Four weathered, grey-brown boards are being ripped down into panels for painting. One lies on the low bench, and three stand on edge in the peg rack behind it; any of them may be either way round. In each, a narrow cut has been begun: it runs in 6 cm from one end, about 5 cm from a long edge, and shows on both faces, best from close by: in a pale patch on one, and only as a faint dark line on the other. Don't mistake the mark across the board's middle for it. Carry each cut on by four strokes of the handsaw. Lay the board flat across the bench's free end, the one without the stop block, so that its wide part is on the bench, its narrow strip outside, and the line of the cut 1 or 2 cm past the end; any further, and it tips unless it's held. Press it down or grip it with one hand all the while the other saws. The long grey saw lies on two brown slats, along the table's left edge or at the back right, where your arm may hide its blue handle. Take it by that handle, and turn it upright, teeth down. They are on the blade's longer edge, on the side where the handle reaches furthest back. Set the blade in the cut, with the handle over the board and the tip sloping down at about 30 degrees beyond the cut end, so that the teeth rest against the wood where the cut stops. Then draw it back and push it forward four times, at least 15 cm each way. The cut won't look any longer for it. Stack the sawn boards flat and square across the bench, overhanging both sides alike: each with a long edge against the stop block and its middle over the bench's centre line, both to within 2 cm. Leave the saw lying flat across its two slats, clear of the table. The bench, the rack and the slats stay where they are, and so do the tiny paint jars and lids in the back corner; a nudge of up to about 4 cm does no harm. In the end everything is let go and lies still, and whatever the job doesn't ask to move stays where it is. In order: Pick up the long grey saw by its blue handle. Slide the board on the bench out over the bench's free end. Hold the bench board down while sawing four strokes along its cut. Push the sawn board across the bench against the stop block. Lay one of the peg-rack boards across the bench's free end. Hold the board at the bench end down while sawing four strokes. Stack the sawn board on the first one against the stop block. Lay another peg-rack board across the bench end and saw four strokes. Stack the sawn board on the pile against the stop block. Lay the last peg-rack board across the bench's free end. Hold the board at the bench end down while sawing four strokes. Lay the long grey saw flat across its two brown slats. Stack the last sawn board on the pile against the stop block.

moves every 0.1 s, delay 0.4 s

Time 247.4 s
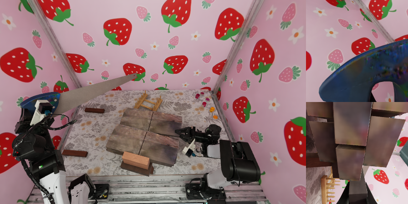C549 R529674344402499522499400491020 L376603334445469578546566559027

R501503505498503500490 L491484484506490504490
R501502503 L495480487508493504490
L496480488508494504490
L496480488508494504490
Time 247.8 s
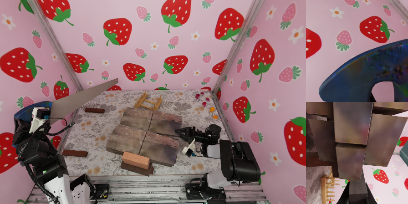C549 R529674344403500523498400492020 L369610326429473565532570563027

R499499497 L498480489508495504490
R499499497 L499481491507497504490
R499499497 L500483493506498504490
R499499497 L501486496505499503490
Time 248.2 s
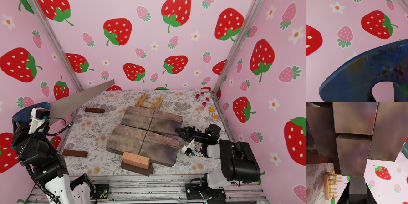C549 R529675346404500527498400494020 L368611325427474563530571564027

R499499497 L502489498504500502490
R499499497 L502492499
R500499498 L502495499
L502497500
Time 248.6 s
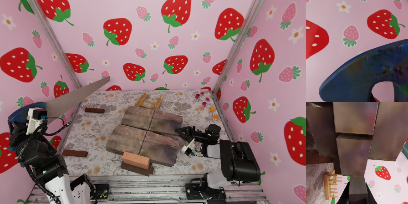C549 R529675346404500527498400494020 L367608323425470559526569568027

L502499501
hold
hold
hold
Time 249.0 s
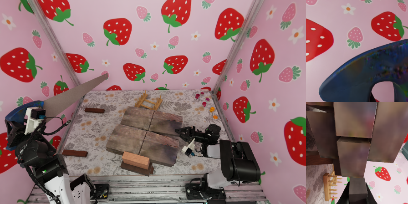C549 R529675345403500525498400494020 L367606322425467557524567570027

hold
hold
hold
R500505501498501500490 L497520505497498499490
